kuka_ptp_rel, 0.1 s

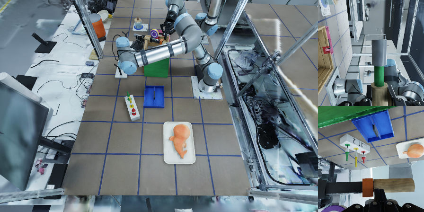R joints 123 -84 109 -169 -58 -201, 396 205 378, 28 81 -52, -94 33 1, 0. L joints -72 -127 -62 -170 38 89, 561 191 356, -34 -94 -2, 0 -2 100, 24. Camera 455 1131 1014, -2 -48 -87, -100 -1 3

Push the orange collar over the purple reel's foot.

R: PTP_REL {A1 0.11, A2 0.12, A3 -0.05, A4 -0.11, A5 -0.09, A6 0.08}
R: GRIP(0.3)
L: GRIP(0.0)
